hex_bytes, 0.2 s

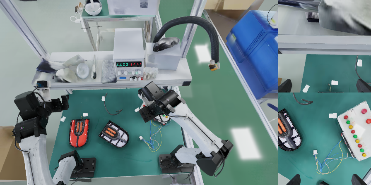R 56 697 315, -23 95 23, 83 6 56, 74. L -394 630 365, -5 55 83, 100 0 6, 95. Camera 945, 1 85 53, 100 -1 0

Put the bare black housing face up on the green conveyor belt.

83872A89583A7C577A380800800800800800800000
